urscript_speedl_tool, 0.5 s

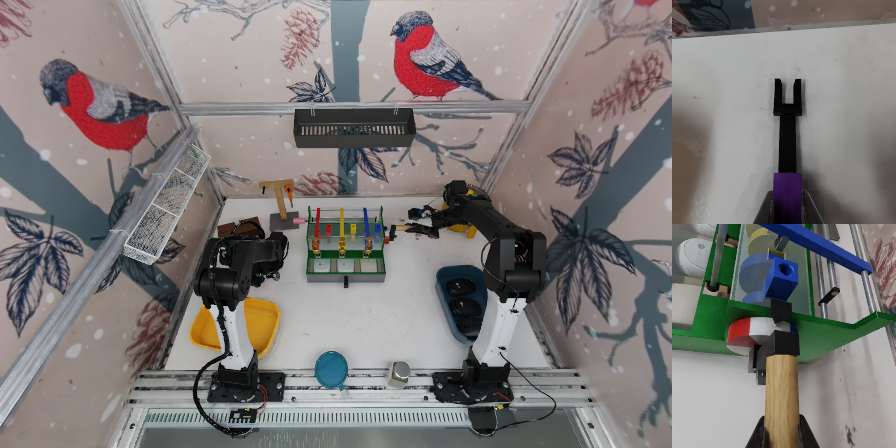R 242 710 599, -74 64 23, 0 -34 94, 17. L -338 829 483, -76 64 9, 11 0 99, 16. Camera 848, -1 75 66, 100 1 0

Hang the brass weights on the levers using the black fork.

speedl(in_tool([0.000, 0.000, 0.000, 0.00, 0.00, 0.00]), a=5) # right
rq_move(243) # right
speedl(in_tool([0.002, -0.001, 0.002, 0.00, 0.00, 0.00]), a=5) # left
rq_move(251) # left
